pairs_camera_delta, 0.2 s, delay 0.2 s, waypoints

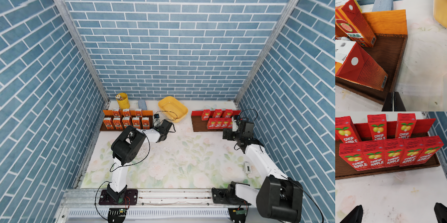R 405 128 863, 12 -10 99, 99 3 -12, 91. L -103 113 999, -38 -21 90, 92 -6 38, 4. Camera 890, 1 -64 -77

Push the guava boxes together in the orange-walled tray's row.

R: position x=+0 y=+0 z=+0 rotation rx=-0.4 ry=+0.1 rz=-0.2 grip=+1 | L: position x=-9 y=-7 z=+19 rotation rx=+0.4 ry=+0.4 rz=+0.1 grip=-1
